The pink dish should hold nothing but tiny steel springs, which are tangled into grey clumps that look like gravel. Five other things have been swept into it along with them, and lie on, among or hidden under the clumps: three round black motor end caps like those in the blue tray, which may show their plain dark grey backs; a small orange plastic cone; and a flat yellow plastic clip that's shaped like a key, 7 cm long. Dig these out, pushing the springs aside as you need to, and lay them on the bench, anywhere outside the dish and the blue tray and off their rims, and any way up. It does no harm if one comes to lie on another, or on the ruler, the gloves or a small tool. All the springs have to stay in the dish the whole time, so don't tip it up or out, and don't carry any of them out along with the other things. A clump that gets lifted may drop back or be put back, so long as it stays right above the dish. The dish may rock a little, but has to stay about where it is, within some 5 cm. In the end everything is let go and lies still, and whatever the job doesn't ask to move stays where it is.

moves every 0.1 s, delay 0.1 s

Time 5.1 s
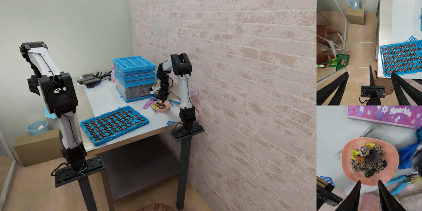C529 R511650538495599490528511595040 L365589444478589541587499550095

R500500501493554502500
R499500502495540502500
R498500501497526502500
R498500501499514501500
R499500501500509501500
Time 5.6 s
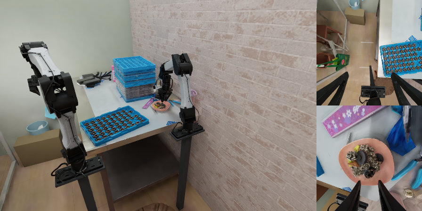C529 R511650537488598487568517571040 L365589444478589541587499550095

R500500501500506501500
R500500502501504501500
R500500502501503501500
R500500503
R500499503
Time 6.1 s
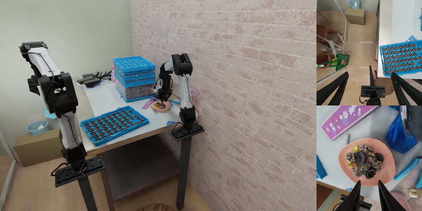C529 R511650537487598487572518567040 L365589444478589541587499550095

R499498502
R500498501
hold
hold
R499504500
R499510500
